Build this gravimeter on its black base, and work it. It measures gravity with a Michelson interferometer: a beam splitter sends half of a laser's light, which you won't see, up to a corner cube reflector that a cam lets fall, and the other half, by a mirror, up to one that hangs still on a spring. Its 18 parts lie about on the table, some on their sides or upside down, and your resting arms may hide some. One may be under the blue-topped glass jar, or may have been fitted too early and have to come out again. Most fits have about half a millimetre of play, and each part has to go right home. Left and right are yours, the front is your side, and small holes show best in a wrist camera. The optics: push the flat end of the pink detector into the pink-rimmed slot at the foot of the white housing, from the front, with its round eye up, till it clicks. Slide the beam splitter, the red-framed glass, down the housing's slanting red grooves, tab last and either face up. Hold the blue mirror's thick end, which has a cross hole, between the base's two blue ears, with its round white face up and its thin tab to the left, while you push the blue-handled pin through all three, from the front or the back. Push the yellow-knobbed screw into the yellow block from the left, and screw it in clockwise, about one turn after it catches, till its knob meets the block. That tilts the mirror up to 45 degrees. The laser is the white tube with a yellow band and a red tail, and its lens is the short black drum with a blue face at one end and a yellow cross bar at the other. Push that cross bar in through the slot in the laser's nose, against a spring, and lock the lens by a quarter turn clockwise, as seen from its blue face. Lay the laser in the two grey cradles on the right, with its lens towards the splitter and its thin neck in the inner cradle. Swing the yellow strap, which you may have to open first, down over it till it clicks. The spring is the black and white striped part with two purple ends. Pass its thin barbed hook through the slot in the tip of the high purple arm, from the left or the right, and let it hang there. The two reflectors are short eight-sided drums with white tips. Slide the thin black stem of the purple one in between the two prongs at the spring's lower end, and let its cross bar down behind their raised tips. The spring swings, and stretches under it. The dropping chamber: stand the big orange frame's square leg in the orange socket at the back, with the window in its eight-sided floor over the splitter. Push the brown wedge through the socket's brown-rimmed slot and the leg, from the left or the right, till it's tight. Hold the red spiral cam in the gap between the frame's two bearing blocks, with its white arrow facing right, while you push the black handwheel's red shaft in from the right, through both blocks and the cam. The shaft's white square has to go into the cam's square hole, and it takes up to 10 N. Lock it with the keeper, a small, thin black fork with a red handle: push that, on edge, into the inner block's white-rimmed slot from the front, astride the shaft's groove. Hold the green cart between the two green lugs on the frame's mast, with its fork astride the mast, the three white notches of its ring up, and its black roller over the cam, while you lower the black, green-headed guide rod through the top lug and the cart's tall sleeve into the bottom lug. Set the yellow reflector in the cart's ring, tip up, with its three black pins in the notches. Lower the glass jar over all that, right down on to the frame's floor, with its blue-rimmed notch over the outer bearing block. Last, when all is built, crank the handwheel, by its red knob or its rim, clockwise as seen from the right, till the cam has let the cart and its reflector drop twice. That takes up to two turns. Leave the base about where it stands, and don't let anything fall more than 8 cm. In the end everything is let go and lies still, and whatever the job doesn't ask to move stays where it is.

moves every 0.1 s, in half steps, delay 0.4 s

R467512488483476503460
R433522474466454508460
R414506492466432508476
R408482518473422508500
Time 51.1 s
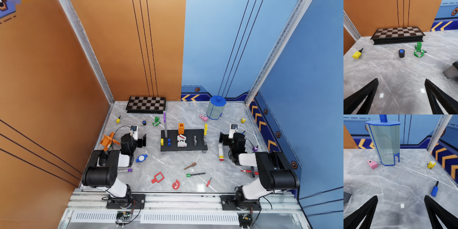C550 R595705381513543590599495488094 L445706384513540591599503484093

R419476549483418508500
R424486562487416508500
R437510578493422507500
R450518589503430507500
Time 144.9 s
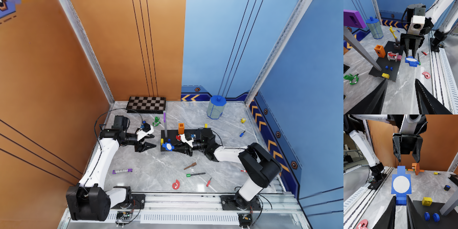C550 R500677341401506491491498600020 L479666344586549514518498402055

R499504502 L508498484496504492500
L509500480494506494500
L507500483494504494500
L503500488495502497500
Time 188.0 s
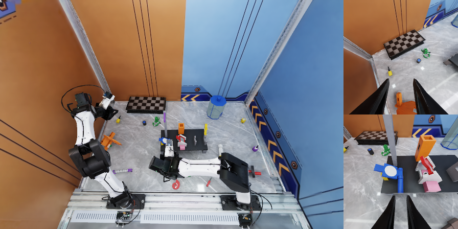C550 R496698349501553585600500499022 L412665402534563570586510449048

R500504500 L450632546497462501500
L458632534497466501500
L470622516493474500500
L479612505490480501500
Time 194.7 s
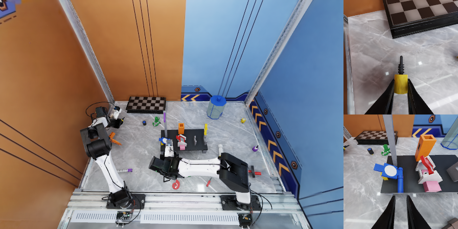C550 R496699349501553585600499499022 L407715415526578557592497462024

L621466381484566477490
L619460380485566476490
L616454378486564474490
L613450376486564471490
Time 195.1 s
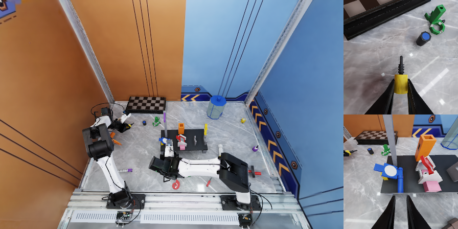C550 R496699349501553585600499499022 L424714402545581538575488435024

L607446377489564471490
L603446376489564471490
L593446387492562473490
L584446397493558474490
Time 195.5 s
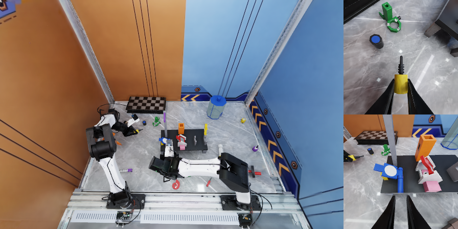C550 R496699349501553585600499499022 L440711388560579515550479416024

L571456420496542478490
L562462440498530482490
L558470460497516486490
L560478468496506488490
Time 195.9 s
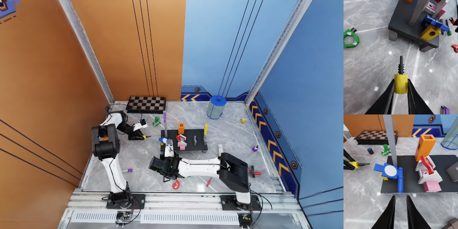C550 R496699349501553585600499499022 L454707374567574491518472406024

L544480474493500488490
L525480481493496488490
L512480486495494489490
L508480484495496489490
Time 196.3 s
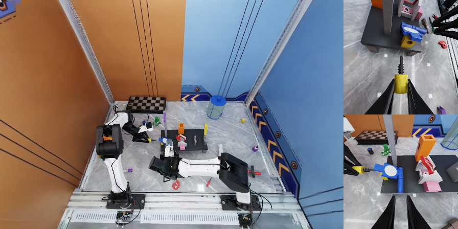C550 R496699349501553585600499499022 L463705368567571479500472404024

L507480483495496489490
L507480483494496491490
L506482484496496492490
L503484488496498495490
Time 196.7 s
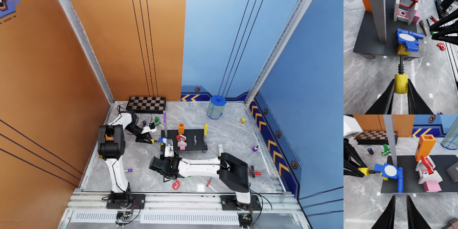C550 R496699349501553585600499499022 L467705367567571478498472404024

L499490490495498497490
L499498494
L497502498
hold
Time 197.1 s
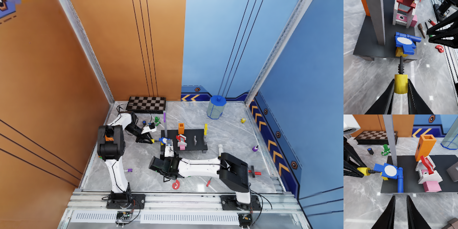C550 R496699349501553585600499499022 L469703366570568478498471404024

hold
hold
hold
hold
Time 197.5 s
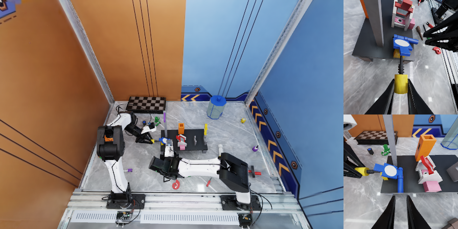C550 R496699349501553585600499499022 L469702365571567478499470405024

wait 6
L496506502
L493510503
L499510502
L506510499
L507510500
L507510500
L506508502
L506508502
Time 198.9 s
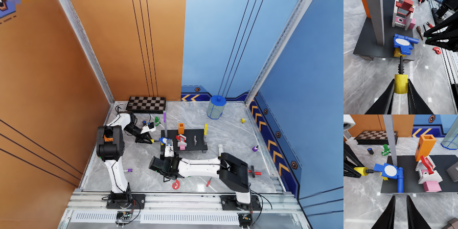C550 R496699349501553585600499499022 L468702365571567478500469405024

L506508502
L506508502
L504508501
L503508499
L504506498
L504504498
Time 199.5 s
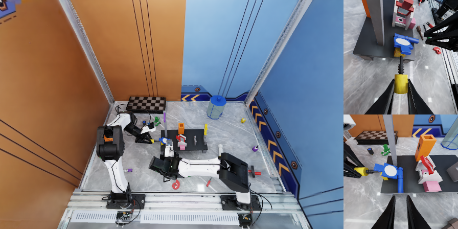C550 R496699349501553585600499499022 L468703365571567478500470405024

L501502498
hold
hold
hold
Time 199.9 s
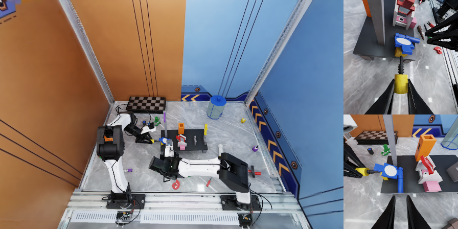C550 R496699349501553585600499499022 L468703365571567479500470405024

L501500498
L504500498
L504500498
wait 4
L503498499
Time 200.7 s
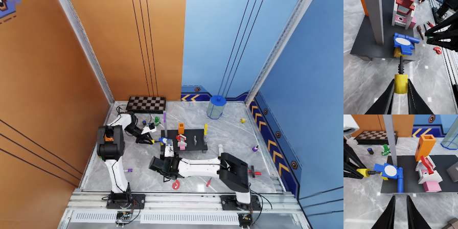C550 R496699349501553585600499499022 L469704365571567478500469405024

L503496499
L503496499
L502496501
L502496501
L500496500
L500496500
L500496500
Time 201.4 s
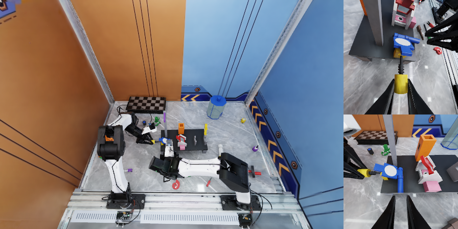C550 R496699349501553585600499499022 L469704364571567477500469405024

L500496500
L500496500
L500496500
L500496500
L500496500
L500496500
L501496503
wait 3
L502498501
L504496501
L504496501
L504496501500498500490
L503496502
hold
hold
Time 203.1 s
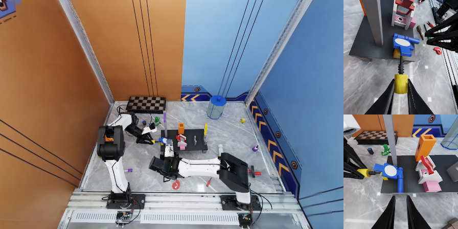C550 R496699349501553585600499499022 L469704364570567478499469405024

L504500501
L507500500
L510500499
L513500499
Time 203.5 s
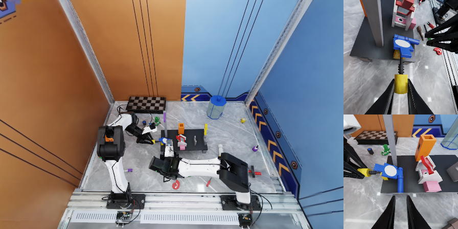C550 R496699349501553585600499499022 L470703365570568478500469405024

L516500498
L513500499
L514500500
L516500501
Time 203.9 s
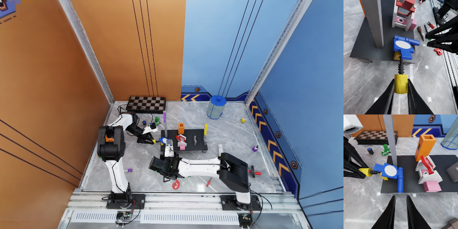C550 R496699349501553585600499499022 L471703365570568478500469405024

L517500500
L520498499
L519498501
L516498501
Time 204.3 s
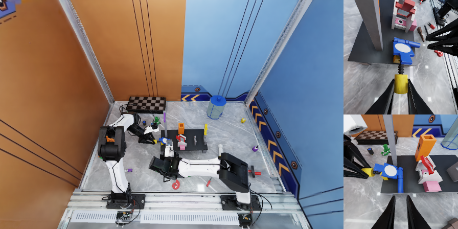C550 R496699349501553585600499499022 L473703365570568478500469405024

L519500501
L519500501
L516500501
L513500502
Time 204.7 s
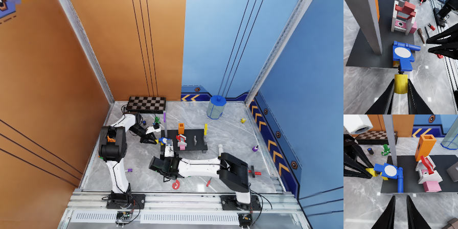C550 R496699349501553585600499499022 L475703365570568478500469405024

L513500502
L513500502
L513500502
L513500502505502496490
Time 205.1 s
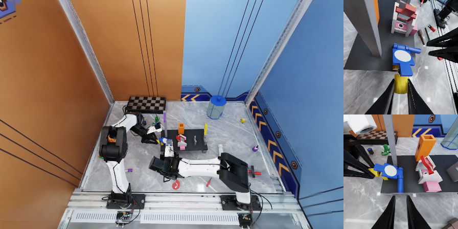C550 R496699349501553585600499499022 L477703364570568478501468405024

L513500502505502496490
L512500503
L511500502
L512500501
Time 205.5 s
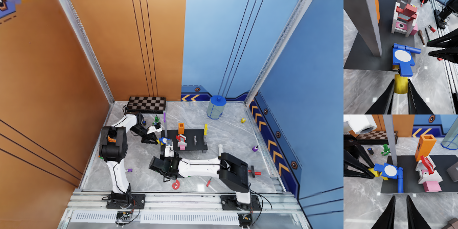C550 R496699349501553585600499499022 L477703364570568478502468405024

L512500501
L512500503502502497514
L511500502501502496509
L512500501501502496507
hold
L489504502
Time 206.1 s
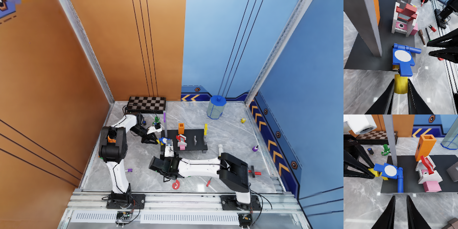C550 R496699349501553585600499499022 L477703364570569479502469405024

L489504502
L489504502
L490504501
L493504500
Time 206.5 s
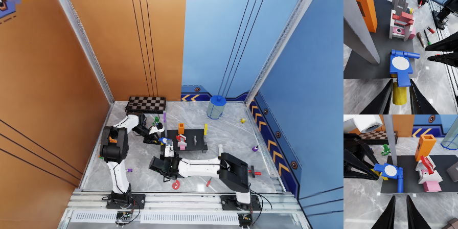C550 R496699349501553585600499499022 L480703364571567478499470404033

L478488504
L460474509
L467434499493498486500
L483406479484498470500
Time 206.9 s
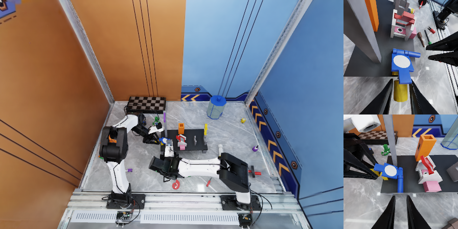C550 R496699349501553585600499499022 L480703365571567479500470404033

L496412478483494447500
L498424492487486431500
L492488502475478433500
L490542508464474442500
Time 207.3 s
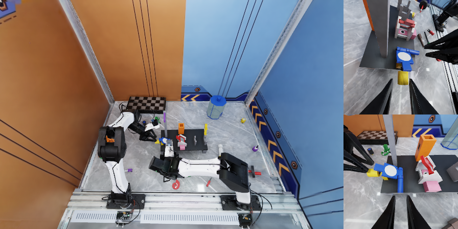C550 R496699349501553585600499499022 L474696367574565481502470405033

L496576499458480459500
L499580494459484472500
L502544494475492483500
L503516495488496489500
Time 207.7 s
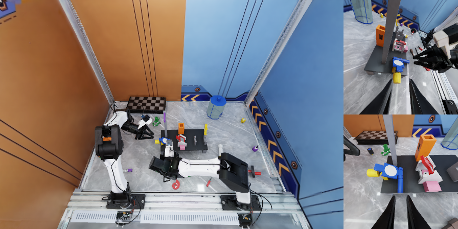C550 R496699349501553585600499499022 L472689367590540483500461408033

L503498495494498494500
L503496492493500496500
L501498491492500497500
L501500491492500497500
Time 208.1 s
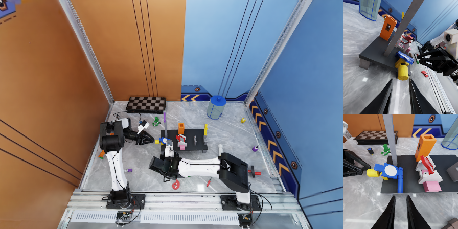C550 R496699349501553585600499499022 L471701367596524485501444417033

L501500491491500499500
L501500491491500499500
L501500491490500501500
L500498493491500499500
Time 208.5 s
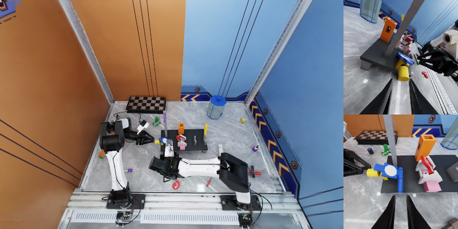C550 R496699349501553585600499499022 L471700367596522486500446416033

L502496494493500500500
L501496496493500500500
L501494496493500500500
L501494496493500500500
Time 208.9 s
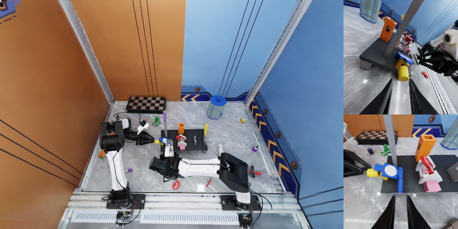C550 R496699349501553585600499499022 L471701367597522486500445417033

L501494496493500500500
L501494496493500500500
L501494496
L501494496
L501494496
L501494496
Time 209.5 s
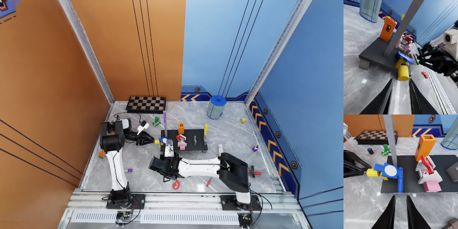C550 R496699349501553585600499499022 L471701367597522486500444417033

L501494496
L501494496
L501494496
L501494496
L501494496
L510496492
L519496489494502498500
L525498488496502499500
L523496494
L524494497503502499500
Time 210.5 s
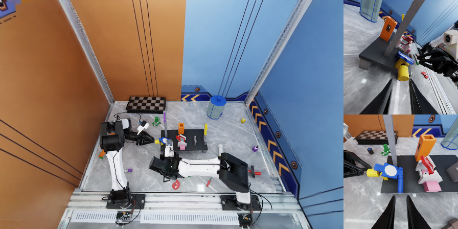C550 R496699349501553585600499499022 L471701367597522486501443418033

L522494503508502498500
L524494504513500499500
L525496502513500499500
L521498505516500498500
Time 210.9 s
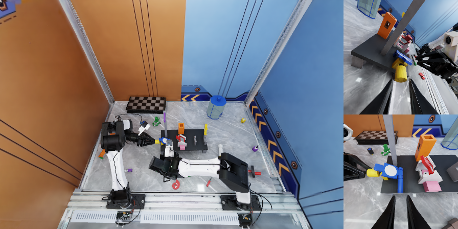C550 R496699349501553585600499499022 L473702364597520484500437422033

L515498513523500501500
L513498513526502501500
L513500513529502500500
L511500512531504501500
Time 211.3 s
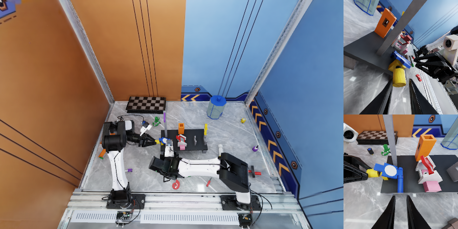C550 R496699349501553585600499499022 L476701363597519483500432427033

L511500512531504501500
L509502511531504501500
L508504510526502501500
L505504511519502501500
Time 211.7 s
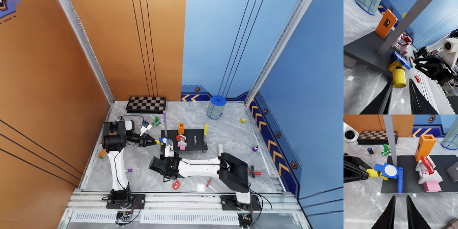C550 R496699349501553585600499499022 L476701363597518483501430428033

L502506508513500499500
L500506507507500500500
L497506508
L497504508
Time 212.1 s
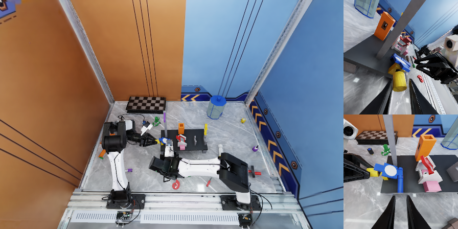C550 R496699349501553585600499499022 L477700364597520484500437423033

L496504507
L496504507
L497502505
L497502505
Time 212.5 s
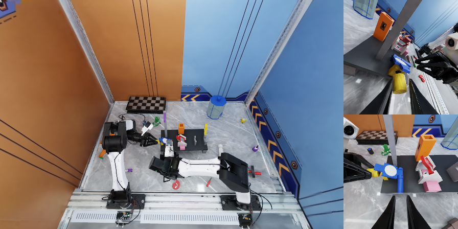C550 R496699349501553585600499499022 L478701364596520483499439421033

L498502503
hold
hold
L499500502500500500494
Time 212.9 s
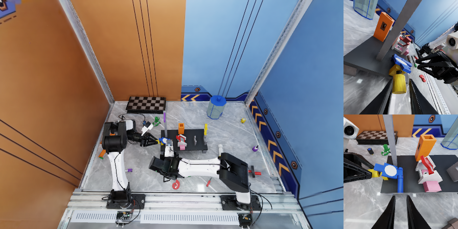C550 R496699349501553585600499499022 L478701364596521484499440420033

L499500502500500500494
L500500500500500500488
L501502498498500499488
L499502497497500501488
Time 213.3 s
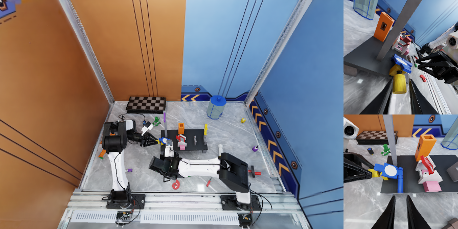C550 R496699349501553585600499499022 L478701364596521484499440420031

L499500497497500501488
L499500497496500499494
L501500496496500499494
L504502498498500499494
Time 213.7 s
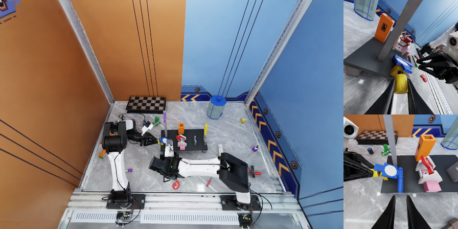C550 R496699349501553585600499499022 L478701365596521484499442419025

L506502499498500499504
L506502499513500499500
L503502502526498498500
L502502501539498500500
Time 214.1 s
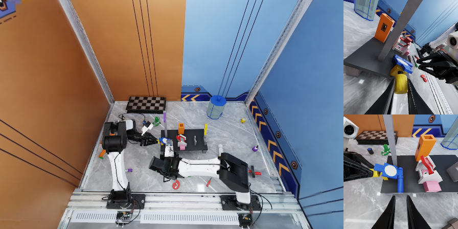C550 R496699349501553585600499499022 L478701365596521484499442419024

L502500501549500502500
L503500502554502503500
L503500502552502501500
L503498502552502501500
L503498502554502503500
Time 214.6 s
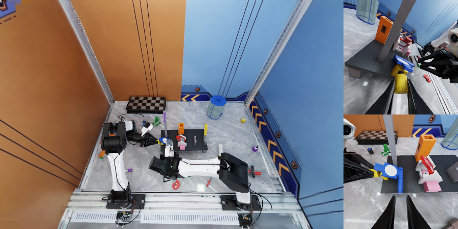C550 R496699349501553585600499499022 L478701365597521488500450413024

L503498502555502501500
L503498502555502501500
L503498502555502501500
L503498502553500500500
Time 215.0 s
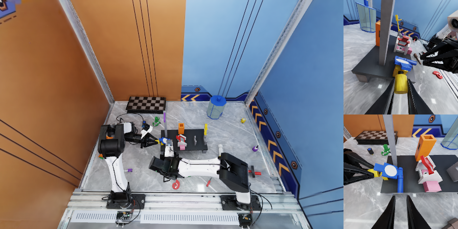C550 R496699349501553585600499499022 L478702365597524493500472404024

L505498503553500500500
L505498503553500500500
L505498503552502499500
L505496503550502500500
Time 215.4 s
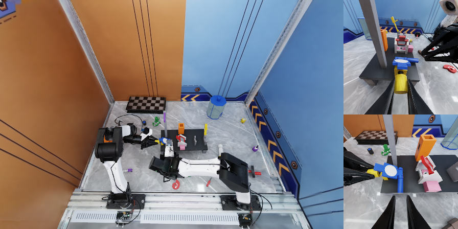C550 R496699349501553585600499499022 L478702365597526499500497400024

L505496503552502499500
L505496503553500500500
L505496503554500498500
L505496503554502498500
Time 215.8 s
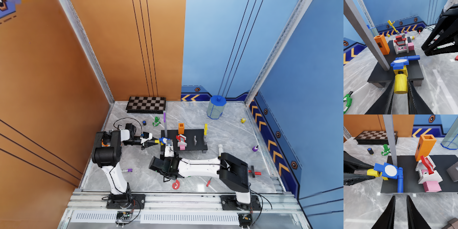C550 R496699349501553585600499499022 L478702365597525506500522402024

L505496503552502499500
L505494503552502499500
L505494503553502500500
L506494502556502499500
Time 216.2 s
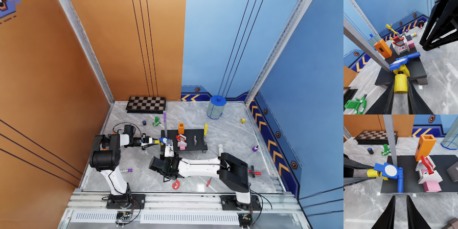C550 R496699349501553585600499499022 L478702365596524512500545411024

L506494502556500499500
L506494502556500499500
L506494502553500500500
L506494502553502500500
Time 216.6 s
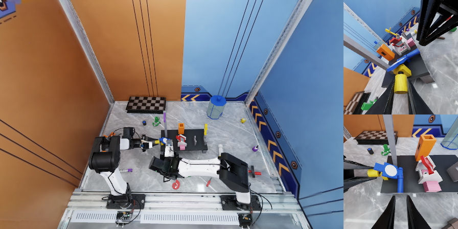C550 R496699349501553585600499499022 L478702365597520517500564423024

L506494502553502500500
L506494502554504498500
L506494502556502499500
L507494500556502499500
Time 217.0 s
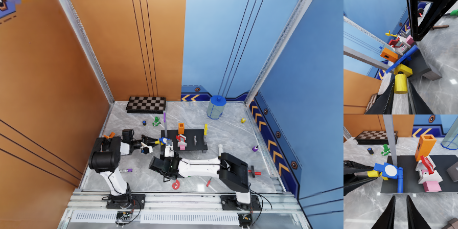C550 R496699349501553585600499499022 L478702365596516522500581442024

L506494499556500499514
L506494499556500499513
L501492503536498500508
L493482507519494501500
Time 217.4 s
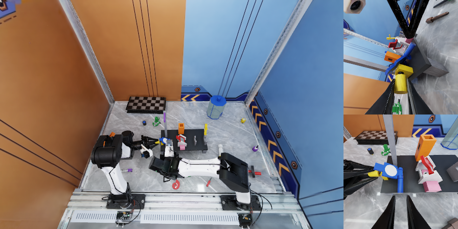C550 R496699349501553585600499499022 L478702366597510524500593463024

L490484508504492501500
L491486506503494499500
L494486506504494501500
L494488506507494500500
